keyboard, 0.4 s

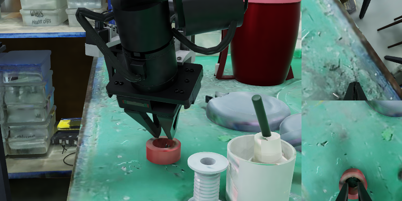R 16 214 469, 15 92 37, 92 1 -39, 16. L -70 241 730, -24 91 -33, -87 -5 49, 5. Camera 256, 0 35 94, 100 1 0

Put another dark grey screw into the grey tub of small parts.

R> a2 r27 w12 k1 q3 x1 L> d6 r48 w9 k1 q4 l1 x3
